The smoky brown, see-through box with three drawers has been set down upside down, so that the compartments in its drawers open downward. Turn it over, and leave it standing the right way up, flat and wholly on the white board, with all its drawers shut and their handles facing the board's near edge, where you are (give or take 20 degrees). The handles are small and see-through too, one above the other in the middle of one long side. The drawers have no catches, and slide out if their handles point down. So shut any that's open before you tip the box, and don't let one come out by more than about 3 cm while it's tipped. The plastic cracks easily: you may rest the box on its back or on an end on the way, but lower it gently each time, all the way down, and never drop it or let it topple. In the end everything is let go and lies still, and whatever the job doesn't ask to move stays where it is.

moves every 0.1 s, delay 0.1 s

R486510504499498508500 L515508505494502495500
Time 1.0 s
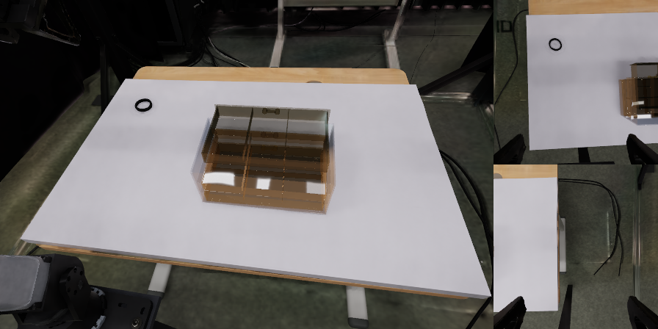C553 R604540310507588546599499488093 L432540338510588545598499480093

R471519508498495515500 L530516510489504490500
R456529512496493523500 L546524516483506485500
R446532515497491527500 L555526518481505482500
R440534518497491530500 L561524518481504480500
R436533519497492531500 L564522517481504479500
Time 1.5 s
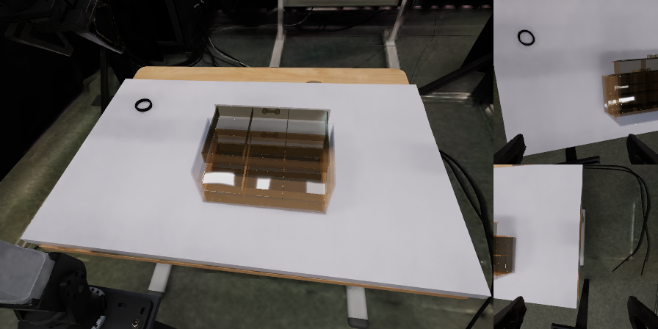C553 R591551313483590540598521495093 L448551346525593526595482473093

R433533521498492532500 L567522518481504479500
R432532522498492532500 L569523519480504479500
R432532522499493531500 L571524519480504478500
R432530523499493531500 L571525520479504478500
R433529523500494530500 L569526518479504478500
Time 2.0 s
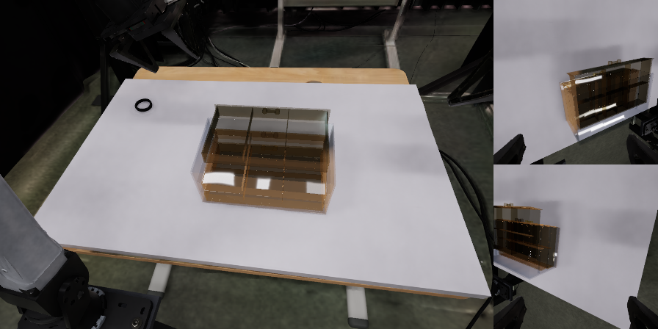C553 R567569318448581529585553502093 L473564355545589500586456474093

R435528524500494529500 L567526516479504478500
R438525523501495527500 L563528510479504478500
R440523522501495526500 L559528508479504479500
R445519520502496524500 L553527504479504479500
R448517519502496522500 L548526502480504480500
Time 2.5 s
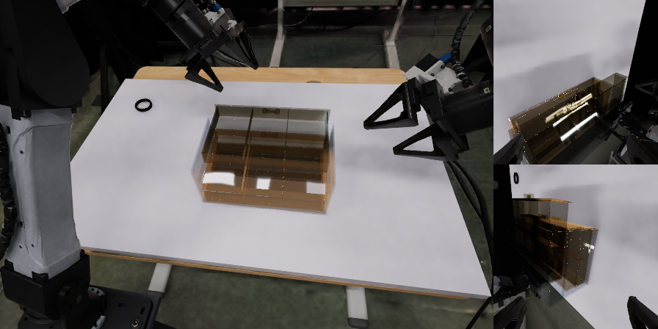C553 R545585324426564520566575503093 L496580363562575477573434481093

R465505515503497517500 L532514496484502485500
R479495512504498511500 L519501494489501489500
R490489508504499508500 L509490493494500493500
R494491503502499505500 L506487494496500494500
R495494500500499504500 L504490494496500496500
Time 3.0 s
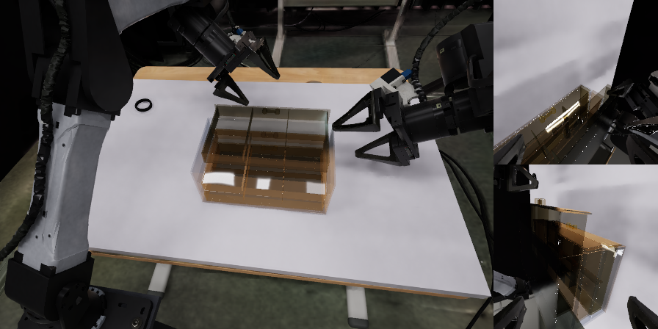C553 R537588328419554521556582506093 L503586363568566469566426487093

R496495498499499503500 L503490495496500496500
R497497498 L502492495496500497500
R497498498 L502495496497500498500
R498498499 L501499497
L500501498
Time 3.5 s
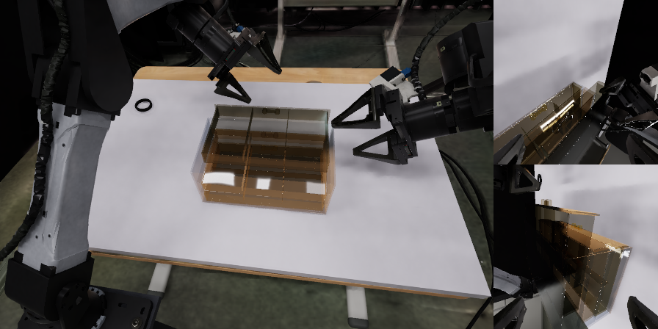C553 R536587328417552520554584506093 L504583362571562467563423490093

L499502500
L499503501
L500503501
L500503501
L500503501
L500503501
L500502501
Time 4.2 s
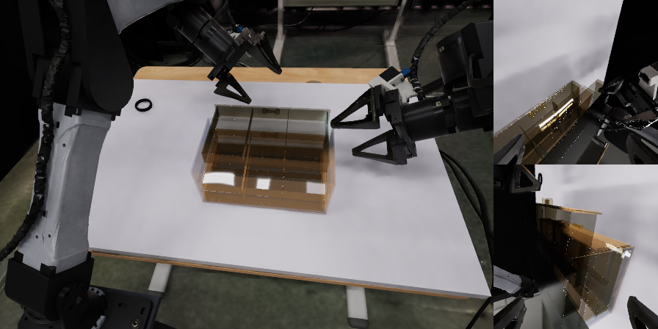C553 R536587328417552520554584506093 L504583362571562466563423490093

hold
hold
hold
hold
L497500486
L494500472
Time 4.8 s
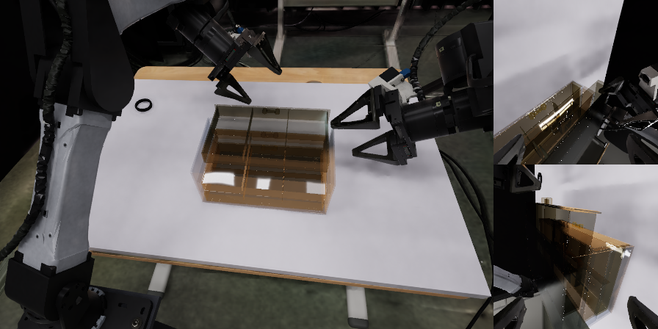C553 R536587327417552520554584506093 L504585361571562466563423491093

L492497461
L495485462506500498500
L499481473508499497500
L500484481506499498500
L500490489504498499500
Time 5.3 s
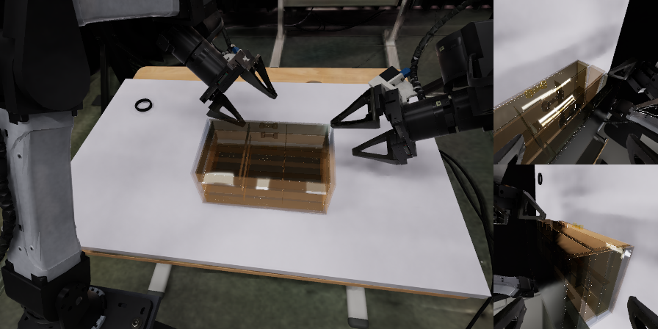C553 R536587328417552520554584506093 L501585347570562465563423489093

L499494490
L499494490
L499493492
L498492502
L496492512
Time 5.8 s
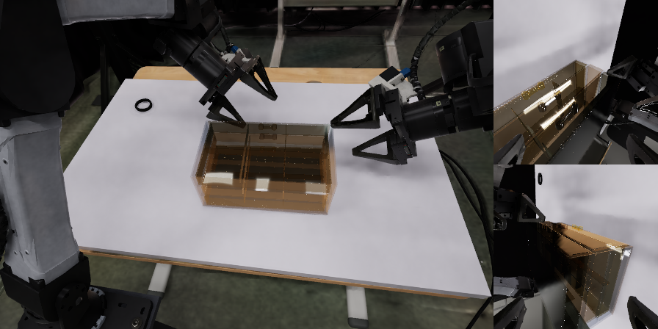C553 R536587328417552520554584506093 L501585346571562467563423489093

R499500499 L482492517
R497500498 L467497519
R495500497 L448503509505496496500
R493500497 L441504500512494491500
R493500499 L446503485520494488500
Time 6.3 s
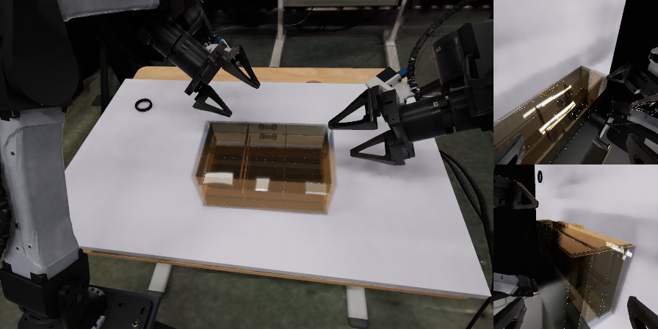C553 R534587327417552519554584506093 L488587352574561471562422492093

R493500499 L458493483530494484500
R493500500 L474489482537495483500
R494501500 L483492482539495483500
R494501500 L496496481532496487500
R495502500 L505498480524498491500
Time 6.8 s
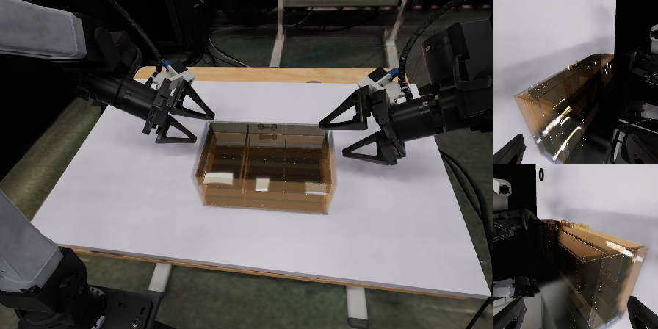C553 R531586327417552519554584507093 L474589338584554495551418474093

R497502500 L508494492517499494500
R500503500 L507492501511499496500
R501503499 L505491506507499496500
R502503499 L503493503504499497500
R502503499 L502494500503499497500
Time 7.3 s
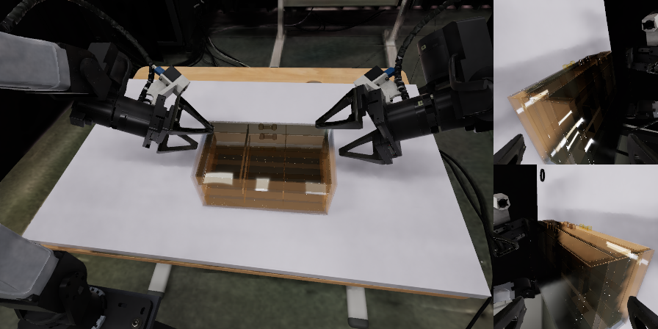C553 R530586327417552519554584507093 L475589336586552502549420465093

R501502499 L502494499502500498500
L502495498
L501495499
L501497499
hold
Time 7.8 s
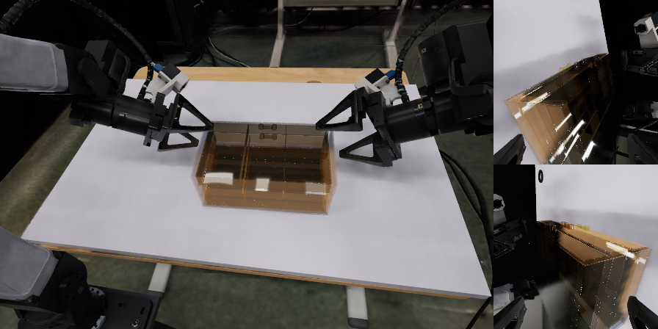C553 R530587327417552520554584506093 L476588336587550503547420463093

hold
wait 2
R496501501500497500500 L504501496500498500500
R491501503500495500500 L508501494500496500500
R488500504500496500500 L510500495500496500500
R485501504500496500500 L510498502501496501500
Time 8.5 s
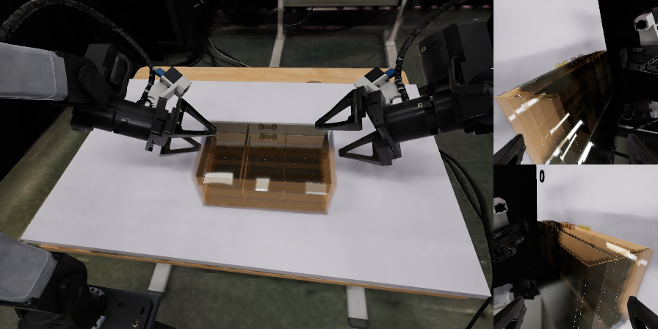C553 R529586328417552520554584508093 L478588332587549503547419465093

R487501502499497501500 L508498506502497500500
R489500503500497502500 L506499505501499500500
R489496504501497503500 L506497502501501498500
R487493503502495505500 L508495499501503497500
R484491502503494506500 L510493498501504496500
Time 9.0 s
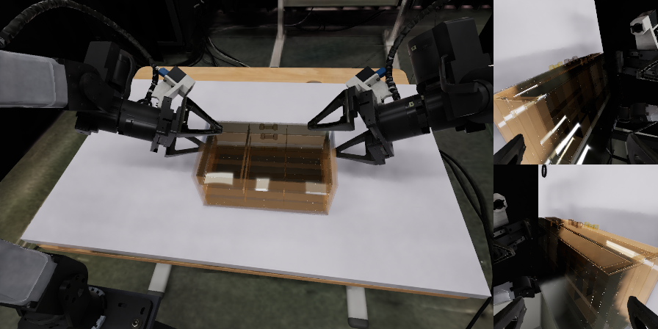C553 R527586327416552518554584509093 L480587333588548504546418466093

R482489501503492507500 L512492496501505494500
R476478500506489510500 L516483494502507491500
R470468498509486513500 L520475491503509487500
R470468498509487513500 L519475491504509488500
R471469498509487513500 L519476491504509488500
R471469498509487513500 L519476491504510488500
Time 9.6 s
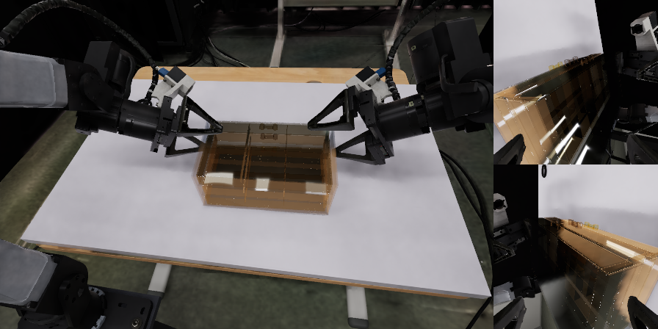C553 R527586327416552518554584508094 L480587333588548505547418467093

R471469498509487513500 L519476491504510488500
R471469498509487513500 L519476491504510488500
R471469498509487513500 L519476491504510488500
R471469498509487513500 L519476491504510488500
R471469498509487513500 L519476491504510488500
R473462504510487513500 L522469497505510487500
R475455510512486514500 L526462502507511486500
R478453518511486514500 L530459511507511486500
R482453524512486514500 L534458518507511486500
R483457526510485515500 L538462522505512487500
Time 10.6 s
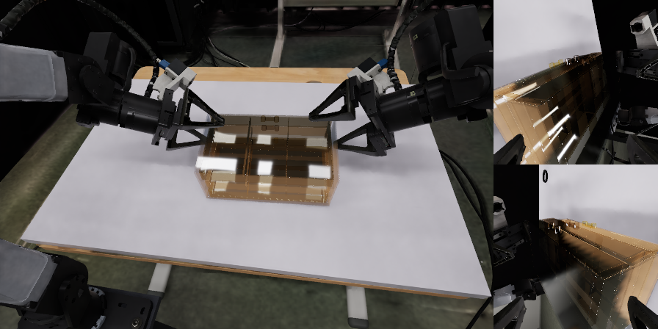C553 R528582333417552520555583509094 L482583338588548506547419464094

R484461525508484515500 L540466523504512487500
R483462525507484515500 L542467526503512487500
R482462524506483516500 L543467526504512487500
R481462522506482517500 L544466527505512488500
R479462521505482518500 L544467526505512488500
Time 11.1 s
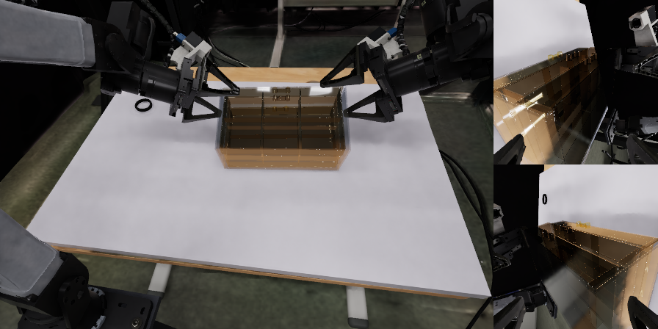C553 R536580349419554523558581510094 L489580352588547505545419464094

R477463517504482518500 L543468523505512489500
R476464513503482519500 L542469521504512489500
R473465507502482519500 L540470515504511490500
R471465503502482519500 L539471511504511490500
R467463483509482518500 L533470491511511489500
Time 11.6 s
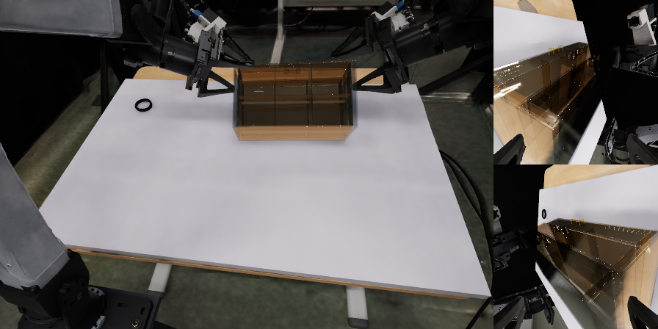C553 R542577363420555523559580511094 L495576365589546505545418463094

R463460466516482518500 L528468475519512488500
R460458449522481517500 L524467459525512487500
R460459456518482516500 L524467463522512488500
R458458459522482515500 L522467464525511488500
R457460459527482514500 L520468465528511488500
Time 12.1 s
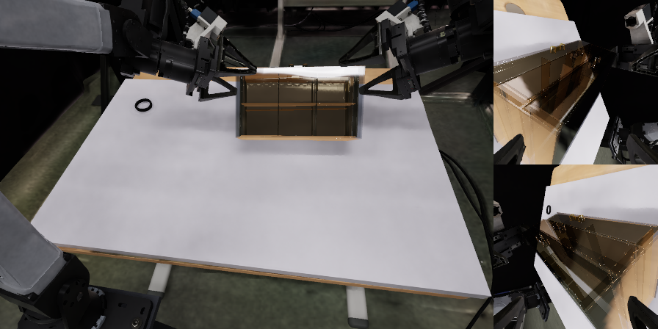C553 R542575353419551528557579522094 L495575356590543510542423452094

R456459450531481513500 L518467457532511487500
R457461447532481511500 L517469454533511487500
R459462449534482510500 L516470455535511487500
R461464452534482510500 L516471457535512487500
R462464454534482509500 L516471458535512487500
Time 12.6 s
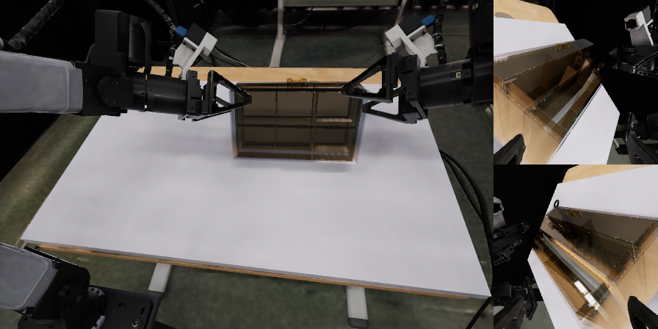C553 R539577334419545538559570540094 L492576339591537520541436435094

R464464461529482510500 L517470463529512488500
R465463465524482510500 L517468466525512489500
R466462470521482511500 L517467471521512490500
R467463471518482511500 L517467473518512490500
R467463473517482511500 L517468475517513489500
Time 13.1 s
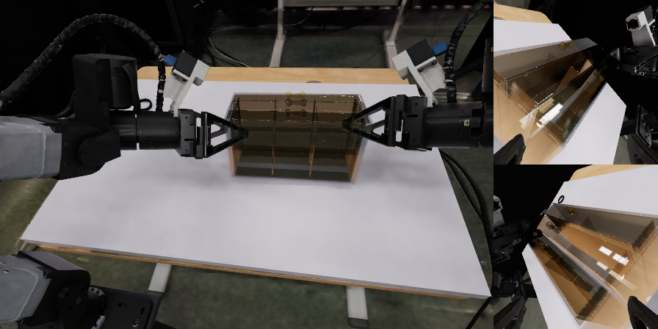C553 R538579324420542543560564548094 L491579328591534525541444428094

R468464473516482511500 L517469476516513489500
R468466474514482511500 L516470477515513490500
R469467475513481511500 L516471477513513490500
R469470476512482510500 L516474478512512491500
R470472477511482510500 L516476479510512491500
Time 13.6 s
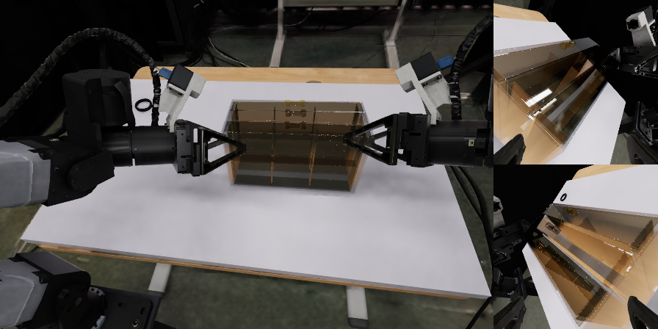C553 R537580319420541544560563550094 L490580323591533526541446427094

R470471479510482510500 L517475482510512491500
R471472481509482510500 L516476484509512491500
R471473481509482510500 L516477484509512492500
R471475480508482510500 L516478483508512492500
R472476480507483510500 L515480483508512493500
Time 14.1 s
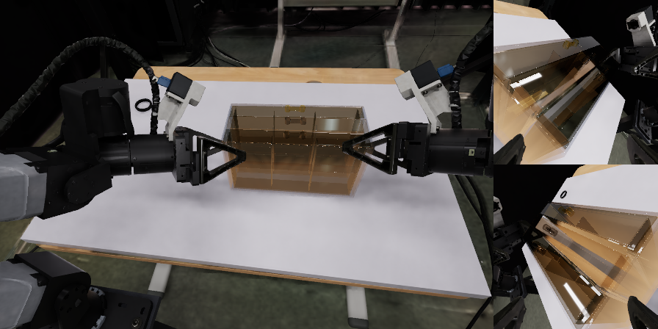C553 R537582316420542544560563550094 L490582321591533526541445427094

R472477480507483509500 L515481484507512493500
R473477481507483509500 L515481485507512493500
R473476483507483509500 L515480486507512493500
R473475484507483510500 L515479487507512493500
R473475484507483510500 L515479487507512493500
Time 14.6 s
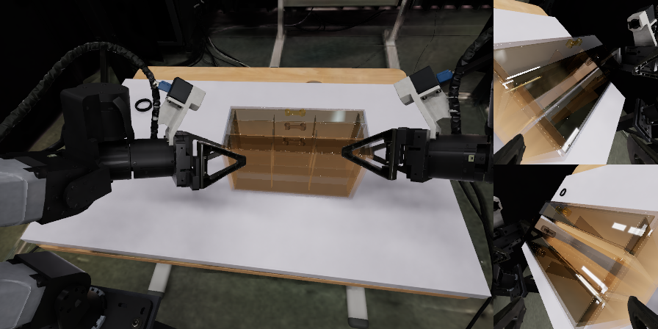C553 R537582315421542544560563549094 L490582320591534526541445427094

R473475484507483510500 L515479487507512493500
R473475484507483510500 L515479487507512493500
R473475484507483509500 L515479487507512493500
R473475484507483509500 L515479487507512493500
R473475484507483509500 L515479487507512493500
R480482488505487507500 L511484490505509494500
R488488492504491505500 L506490493504506496500
R495493496502495502500 L502495496502503498500
R502499500500500500500 L498500500500500500500
R509499499 L491500501
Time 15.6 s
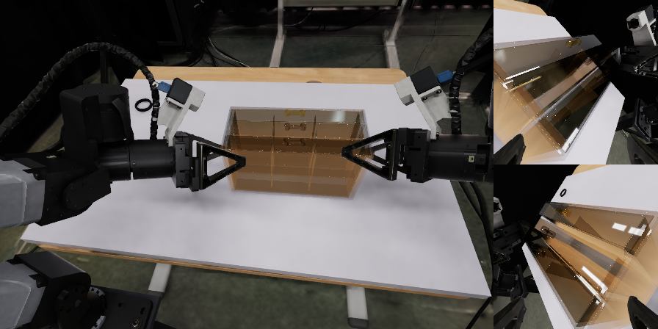C553 R537582315420542544560563549094 L490582319591534525541445427094

R515499499 L485500502
R514502506493498501500 L488501511492500502500
R508506511485497502500 L494503519484500504500
R502506519478496504500 L501502529475500505500
R501505522474496505500 L503500536471499506500
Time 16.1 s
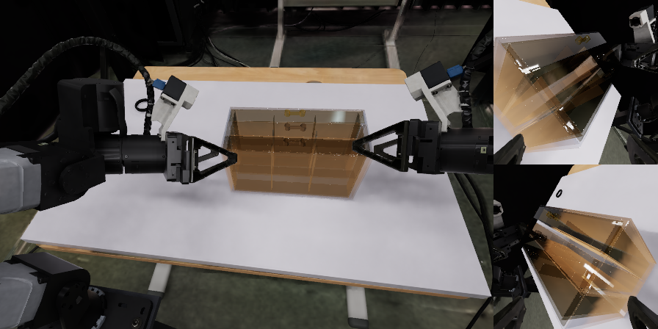C553 R541582319420545541560568543094 L487583323590539519542435437094

R503507522471497505500 L502502535468498506500
R503509520468497506500 L501506533464498507500
R503510515468497506500 L499508528464497507500
R502511511469497506500 L499509524465497507500
R501508502477498505500 L497507512475498505500
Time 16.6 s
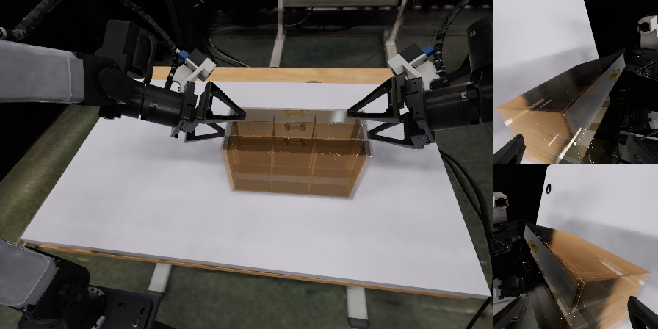C553 R542583332418552525556580519094 L490583339587550504548419466094

R500506495485498504500 L496506502483499503500
R500504491490498503500 L495505497490499502500
R500503495494498503500 L496503500495499501500
R500501498496498503500 L497502504
R500501500497499503500 L498502506
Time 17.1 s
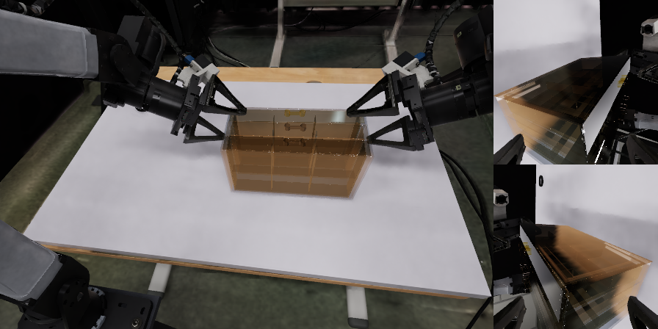C553 R542584331417553518555583510094 L489584338586551497550416478094

R500501500498499502500 L499501506
L499501504
L499500502
hold
hold
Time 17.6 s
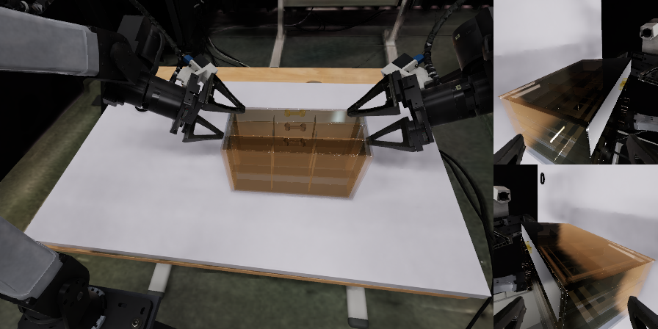C553 R542584331416551516553584509094 L489585340586552497550416479094

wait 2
R496501501 L505501501
R492501502 L510501500
R488500502 L513501500
R487501503 L514501500
R486500501500500500500 L512500499500500500500
R487499501500500501500 L510499499501501499500
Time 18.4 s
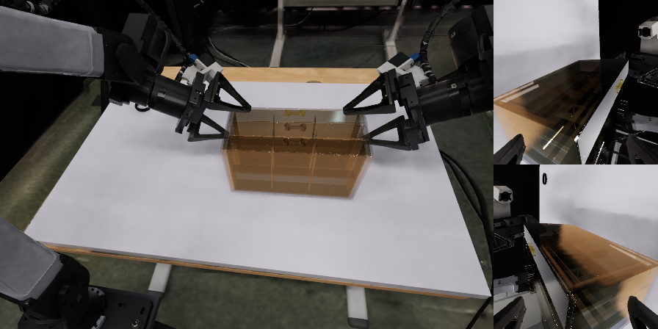C553 R540583331415550516552585510094 L492584339586551496549415479094

R489497499501499502500 L509497498501502498500
R487496498502497503500 L510495496501503497500
R485493497503496504500 L512493495501504495500
R482491496503494505500 L514491494501505494500
R476482494505492509500 L519482491503508491500
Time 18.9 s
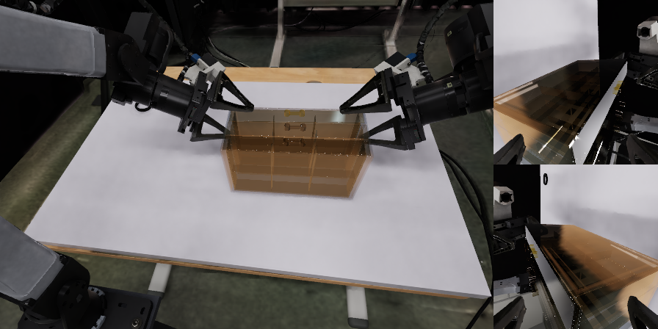C553 R539583332415550516552585508094 L493584339586550496549415479094

R471472492507489512500 L524473488504510487500
R471466498509489512500 L525467494505510486500
R471460504510489513500 L526461500507511486500
R472455507514488512500 L527456502509511485500
R472453506517488512500 L527454501511511485500
R471454497522487512500 L526455493514512484500
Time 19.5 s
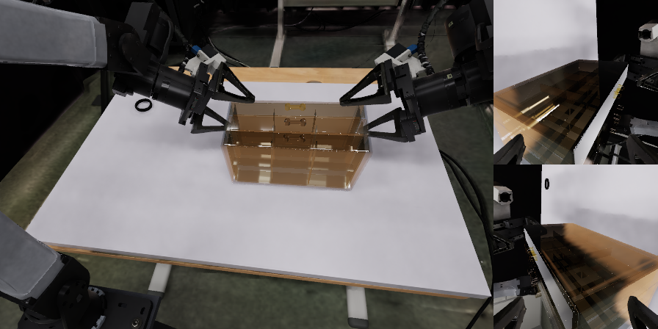C553 R540580336416551519553584512094 L493581344586551499549416477094

R470456491526487511500 L525456489517513484500
R469455479531487510500 L523456477521513483500
R469454468536487509500 L521454466525513483500
R468456458538486508500 L519456454527513483500
R468460454539486507500 L518460451528513484500
